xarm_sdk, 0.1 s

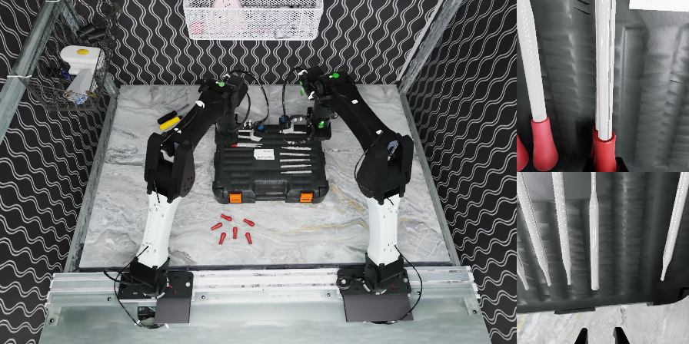R 410 -158 141, 6 -1 -100, 100 -6 6, 17. L 422 110 101, 5 -1 -100, -100 3 -5, 10. Camera -148 40 944, 48 -2 -88, -2 -100 2
right.set_servo_cartesian([409.7, -158.0, 141.5, 176.5, 0.3, 86.4])
right.set_gripper_position(155)
left.set_servo_cartesian([422.0, 109.9, 100.7, -176.9, -0.3, -91.7])
left.set_gripper_position(96)

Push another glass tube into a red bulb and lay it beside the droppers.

right.set_servo_cartesian([409.9, -157.9, 141.5, 176.5, 0.3, 86.4])
right.set_gripper_position(151)
left.set_servo_cartesian([423.4, 112.2, 106.9, -177.0, 0.8, -91.7])
left.set_gripper_position(0)
